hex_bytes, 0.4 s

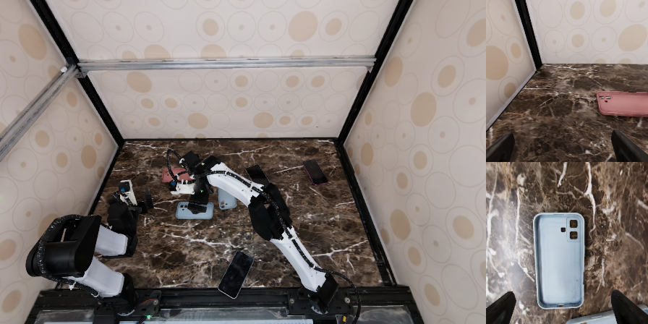R -185 805 470, -33 94 3, 3 -2 100, 95. L -423 769 487, -23 20 95, 97 9 22, 95. Camera 885, 0 77 64, 100 0 0

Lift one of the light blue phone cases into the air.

8047FE8018047FC7F6000800800800800800800000
